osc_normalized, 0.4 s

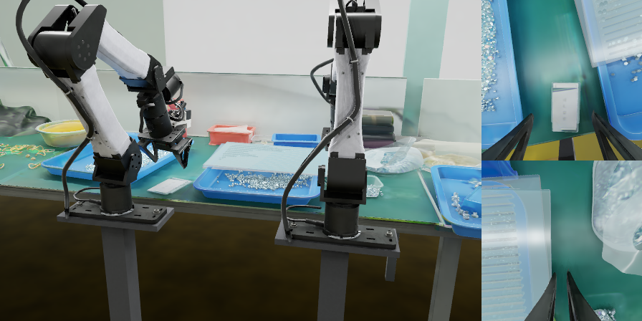R 391 -220 40, 40 -4 -92, -3 -100 3, 13. L 221 198 68, 37 -6 -93, -24 -97 -3, 82. Camera -807 -226 418, 93 22 -30, 23 -97 0

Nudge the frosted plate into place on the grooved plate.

[-0.002, -0.002, -0.001, 0.000, 0.000, 0.000, 0.72, -0.003, -0.001, -0.003, -0.002, 0.010, 0.002, -0.81]
